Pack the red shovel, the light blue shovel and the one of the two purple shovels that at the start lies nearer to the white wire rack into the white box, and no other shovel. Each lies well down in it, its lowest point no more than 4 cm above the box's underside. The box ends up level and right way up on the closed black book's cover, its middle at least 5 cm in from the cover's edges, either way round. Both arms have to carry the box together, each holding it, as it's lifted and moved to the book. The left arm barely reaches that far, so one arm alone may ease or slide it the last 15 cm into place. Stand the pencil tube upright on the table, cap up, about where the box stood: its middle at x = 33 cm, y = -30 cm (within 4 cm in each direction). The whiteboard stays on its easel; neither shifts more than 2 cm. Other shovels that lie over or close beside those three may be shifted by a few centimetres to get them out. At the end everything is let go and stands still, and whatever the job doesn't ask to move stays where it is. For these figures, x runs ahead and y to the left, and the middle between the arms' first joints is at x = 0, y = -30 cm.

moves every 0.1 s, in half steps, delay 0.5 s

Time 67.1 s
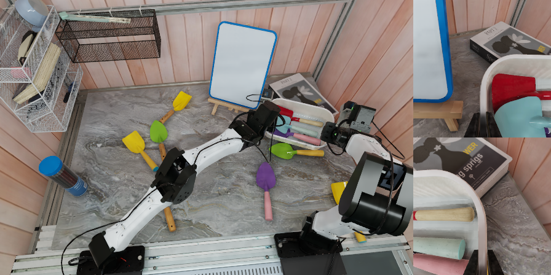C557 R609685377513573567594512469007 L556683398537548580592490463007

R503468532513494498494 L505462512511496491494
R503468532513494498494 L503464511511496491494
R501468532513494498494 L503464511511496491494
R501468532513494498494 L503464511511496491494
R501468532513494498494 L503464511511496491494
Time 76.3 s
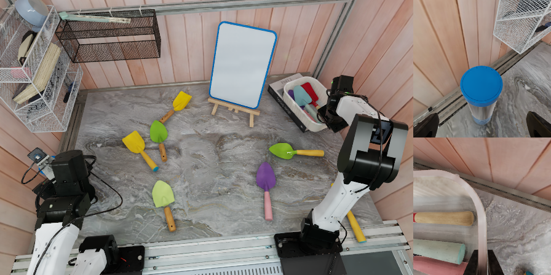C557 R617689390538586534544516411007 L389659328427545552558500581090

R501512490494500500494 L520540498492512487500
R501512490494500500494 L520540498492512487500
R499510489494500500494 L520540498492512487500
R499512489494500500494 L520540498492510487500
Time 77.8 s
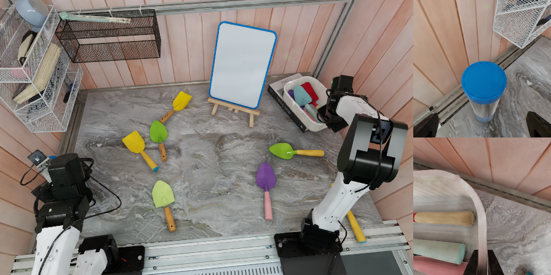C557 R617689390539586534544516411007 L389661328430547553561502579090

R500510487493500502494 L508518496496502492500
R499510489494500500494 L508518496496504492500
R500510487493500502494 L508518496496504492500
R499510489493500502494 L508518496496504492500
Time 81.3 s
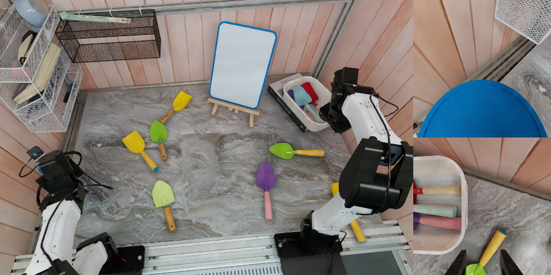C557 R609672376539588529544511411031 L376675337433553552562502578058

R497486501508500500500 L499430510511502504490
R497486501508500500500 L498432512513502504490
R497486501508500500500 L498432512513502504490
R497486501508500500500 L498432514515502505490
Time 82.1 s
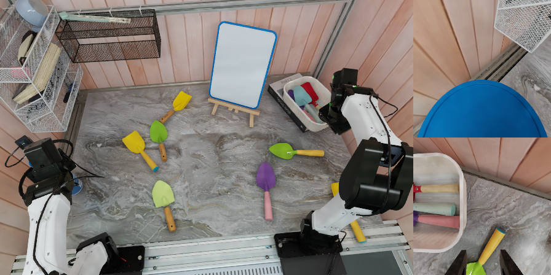C557 R609672375538588529544510411031 L377663336435557549563505578058

R499502504 L495446515515500507490
R499502504 L495450515515500507490
R499502504 L495452515515500507490
R499502504 L495450515517500507490
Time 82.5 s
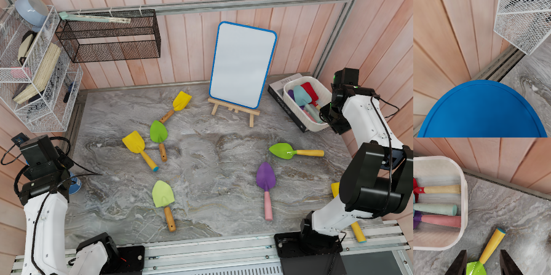C557 R609670374539587531544512411031 L377660336435557550563504578058

R497502503 L495450515517500507490
L496454513515500507490
L496458513515500507490
L494458513515500507490
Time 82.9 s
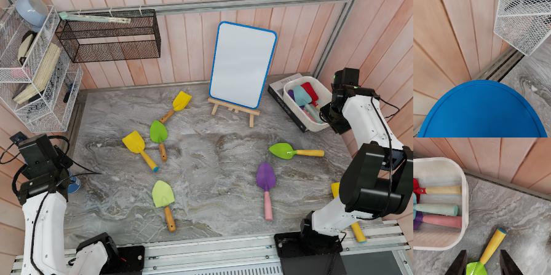C557 R609670375539587531544513411031 L377659336435558550563505577058

R497502503 L494458513515500507490
L494458513515500507490
L496458513515500507490
L496458513515500507490
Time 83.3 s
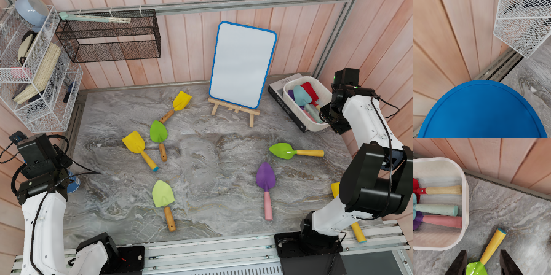C557 R609670375539587532544513411031 L377658336435557550563504578058

L496462513513500506490
L496468511511500504490
L497470510511500504490
L497470510511500504490
L497472510511500504490
L497474510511500504490
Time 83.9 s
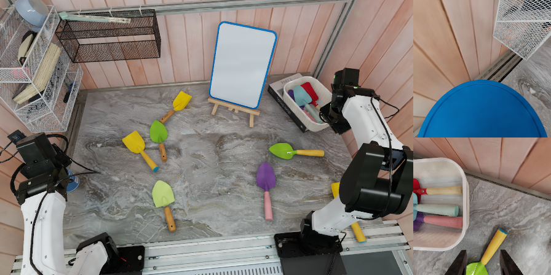C557 R609670375539586532544513411031 L377657337434556551563504578059

L497472510511502504490
L499472510511502505490
L499472510511502504490
L497472510511500504490
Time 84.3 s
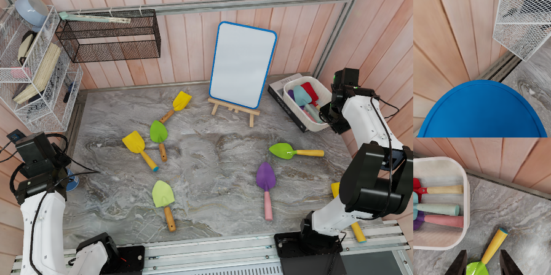C557 R608671375538587532544514411031 L377656337434556551563503578059

L497474510511500504490
L497472510511500504490
L517472514511506504490
L536472519511512504490
L560472523511518504490
L577476522510520503490
L571484516508516502490
L570490511506514502490
L569492509504512501490
L573494508504514501490
L551494505504508499490
L549490505506506500490
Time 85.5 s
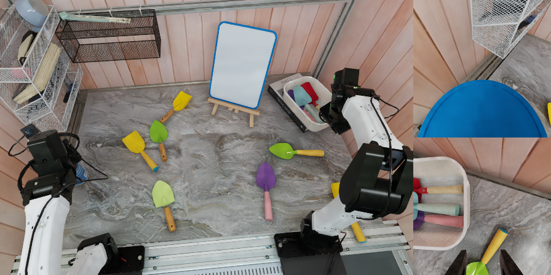C557 R608671375538587532544514411031 L388654341441553561573502568059

L555488506506508500490
L570488511506514502490
L551488510506510500490
L548486513506506500490
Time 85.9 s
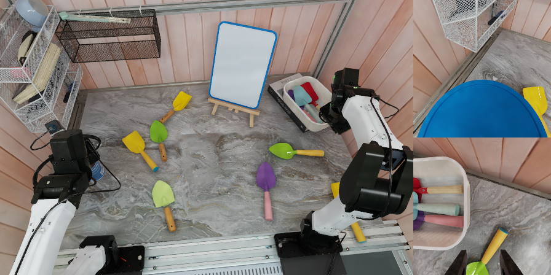C557 R608671375538587532544514411031 L402654345451553569582502557059

L554484515506508500490
L569482519506514500490
L552482514507510498490
L550482515509508499490
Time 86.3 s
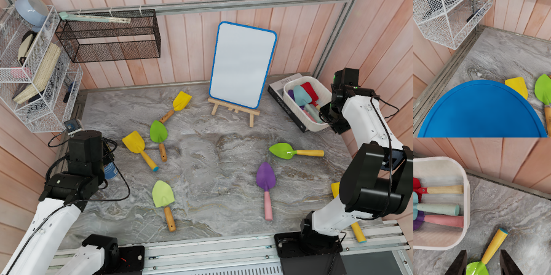C557 R608671375538587532544514411031 L414654346459553574588502547059

L557480518509510499490
L572480524509514499490
L558476522509512497490
L556474524511510497490
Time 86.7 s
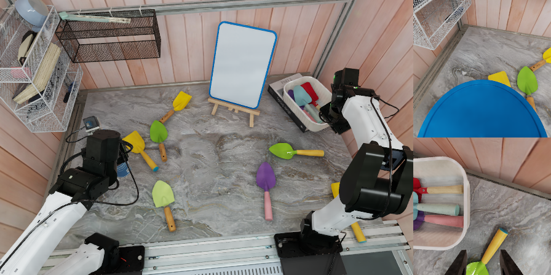C557 R608671375538587532544514411031 L425655349467554578593503537059

L562474523512512495490
L580476527511516497490
L564476524512514495490
L564474524512512495490
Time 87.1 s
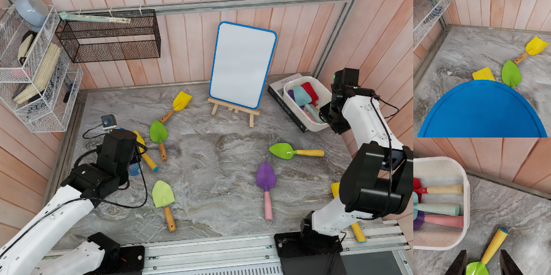C557 R608671375538587532544514411031 L436656350476555580596504527059

L568472525512514495490
L585474530510520495490
L568476525510516495490
L568476523510518495490
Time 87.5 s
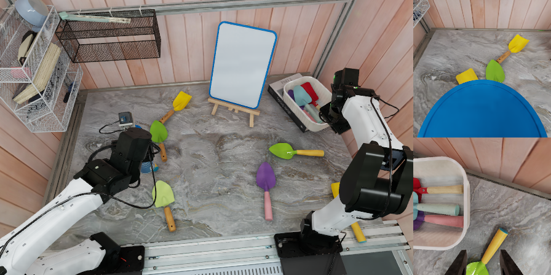C557 R608671375538587532544514411031 L447656353484555582599504517059

L576476524508522494490
L594476527508526496490
L579478522508522494490
L579478522508522494490
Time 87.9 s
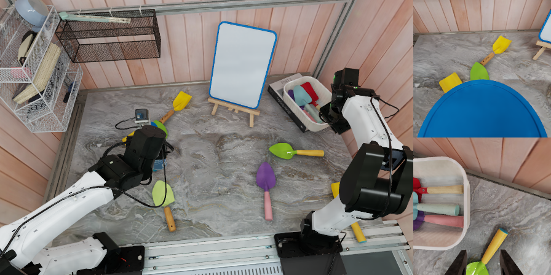C557 R608671375538587532544514411031 L458655355491553584600503508059

L581478523508524494490
L597476526506526494490
L581476521507522492490
L580490519507522492490
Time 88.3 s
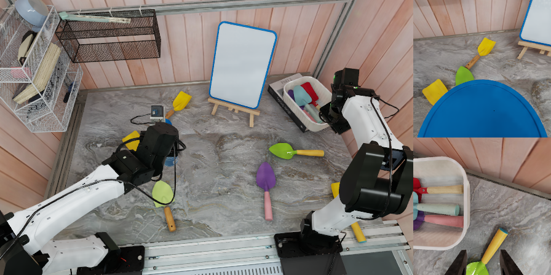C557 R608671375538587532544514411031 L468655358500553585600504498059

L578504520509522492490
L585516522506524494490
L568536517506520494490
L546546512507514492490
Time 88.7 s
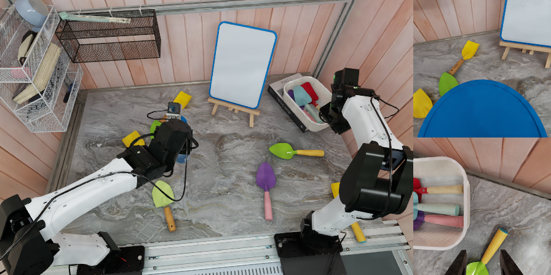C557 R608671375538587532544514411031 L479656361509553584599504487059

L527528508509508490490
L516532503506504494490
L514532502506504494490
L512534502506502494490
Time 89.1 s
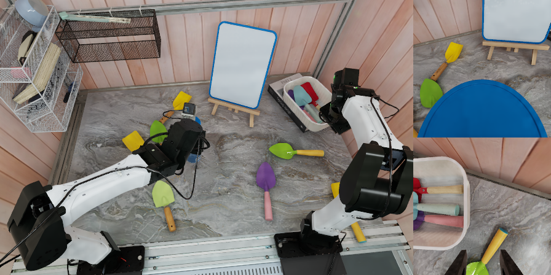C557 R608671375538587532544514411031 L489661363517554582597504478059

L510540501506502495490
L510536501504502495490
L510528501506502495490
L510514501506502495490
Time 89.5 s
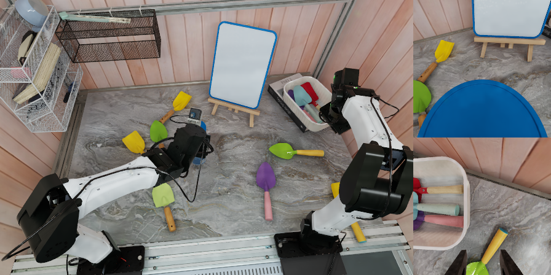C557 R608671375538587532544514411031 L492667364520553583597503475059

L508504500506502495490
L508500500504502495535
L507502498503502497535
L505504497503502497531
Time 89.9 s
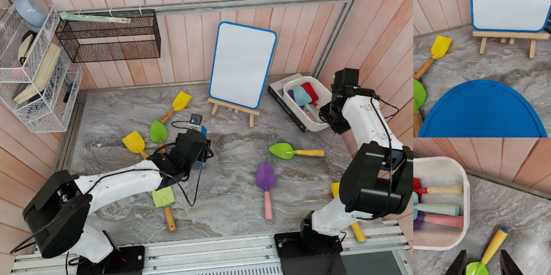C557 R608671375538587532544514411031 L492673364520553583597503475059

L500514494
L497520491496502505500
L495524488494502506500
L495526488494502506500
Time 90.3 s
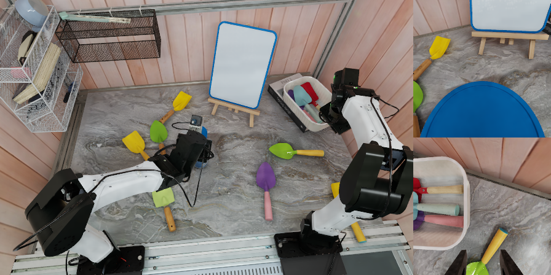C557 R608671375538587532544514411031 L493673365521550584597501474077

L489516469494502506500
L484504451494502506500
L477494432494502506500
L469488423493500508500
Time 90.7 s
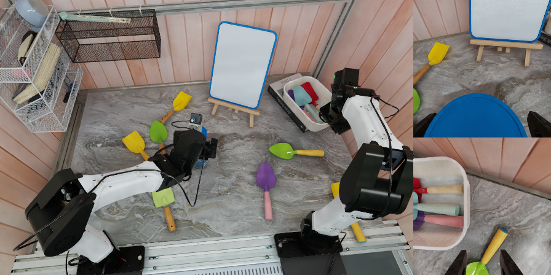C557 R608671375538587532544514411031 L494671366523547585597499474092

L460488414491498510500
L454494404488496513500
L451500403487496515500
L449506409487494515500
L454528440486492517500
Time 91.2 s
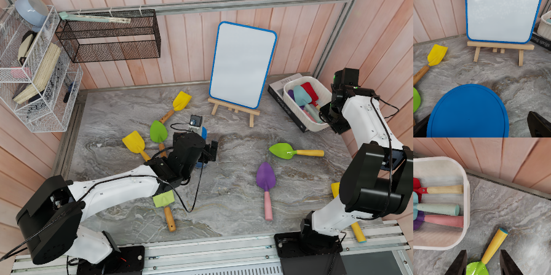C557 R608671375538587532544514411031 L495666360526545585596498472092

L460546467486492519500
L467554486488492519500
L474550490488494517500
L478546491491496514500
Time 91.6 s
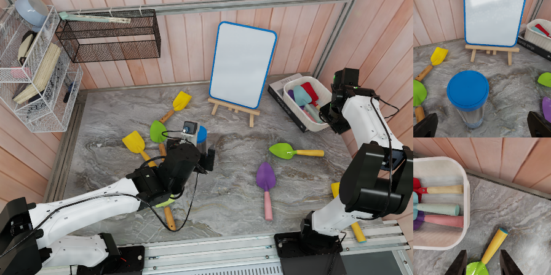C557 R608671375538587532544514411031 L493656347529543586595496470092

L480544490491496514500
L482542490491498514500
L482542490491498514500
L481542492491498514500
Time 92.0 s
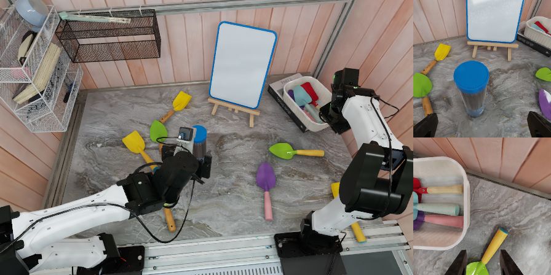C557 R608671375538587532544514411031 L491655342527545585596497471092

L482542490492498512500
L482542490492498512500
L482542490492498512500
L482540490492498512500
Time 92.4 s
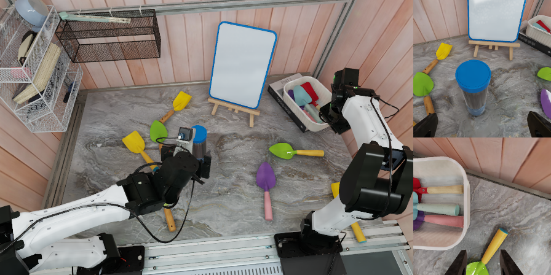C557 R608671375538587532544514411031 L490655342526545585596497472092

L484540491492498512500
L486534491493498510500
L487528494493498508500
L487528494493498508500
L487528494493498508500
L487526494495498509500
L489526495495498509500
L489526495495498509500
